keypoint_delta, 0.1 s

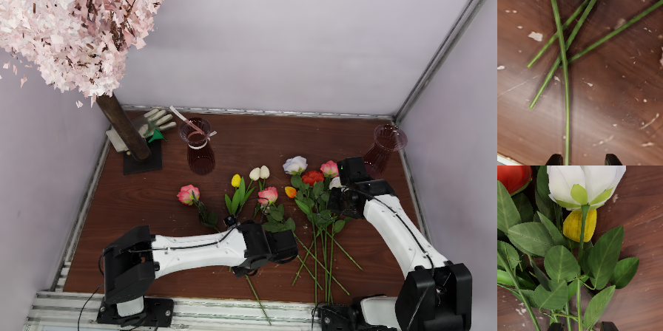R 289 834 379, 10 95 31, 96 0 -29, 21. L 5 862 231, -7 97 21, 87 -4 48, 29. Camera 959, 1 85 53, 100 -1 0

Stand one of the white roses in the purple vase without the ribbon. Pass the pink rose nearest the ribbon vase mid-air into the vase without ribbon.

R500500500504500498496500501 L496500499491502499484497494
